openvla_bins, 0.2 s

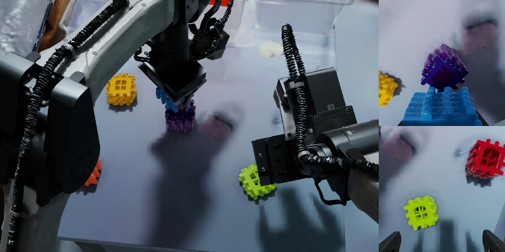R 158 48 688, -6 8 99, 98 -19 7, 85. L -28 -57 753, 1 51 86, 64 66 -39, 49. Camera 733, -2 -49 -87

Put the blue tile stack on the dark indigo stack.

128 128 128 128 128 128 233 129 132 136 128 128 128 20
